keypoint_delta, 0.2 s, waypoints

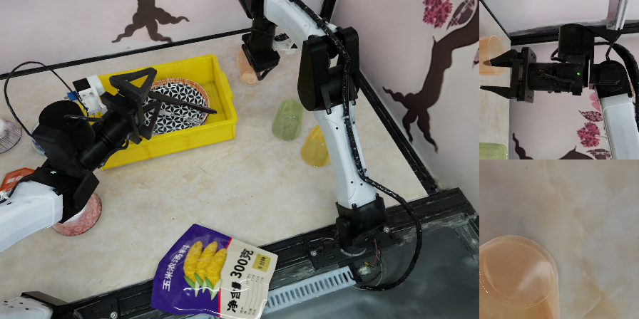R 50 638 657, -5 99 11, 38 12 -92, 45. L -169 464 416, 52 5 85, 14 -99 -3, 91. Camera 711, 0 87 50, 100 0 0

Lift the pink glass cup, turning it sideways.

R501494499497499506500501498 L487486490479479504503490506
